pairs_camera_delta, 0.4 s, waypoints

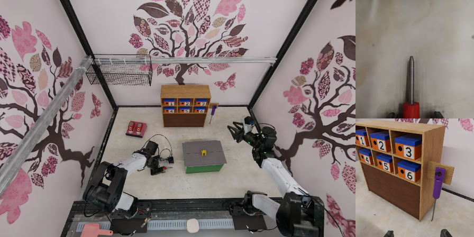R 301 39 795, -58 -53 62, 81 -45 37, 43. L -90 308 879, 45 51 73, 17 76 -63, 35. Camera 890, 1 -64 -77

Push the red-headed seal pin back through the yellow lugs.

R: position x=+0 y=+0 z=+1 rotation rx=-0.3 ry=-0.1 rz=-0.4 grip=+1 | L: position x=+0 y=-3 z=+2 rotation rx=+0.5 ry=+0.0 rz=-0.3 grip=-14
